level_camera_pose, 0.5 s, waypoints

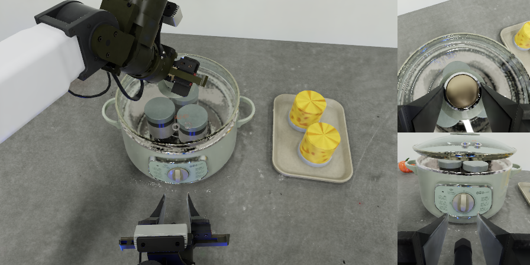R -39 505 231, -3 21 98, 100 -1 3, 36. L -41 396 422, 31 77 55, 88 -1 -48, 45. Camera 605, 0 80 60, 100 0 0
R490626308497521598600499503036 L490599355531577555588499452045

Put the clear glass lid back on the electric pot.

R490628315498521598600500503035 L490603355530578554588499452000
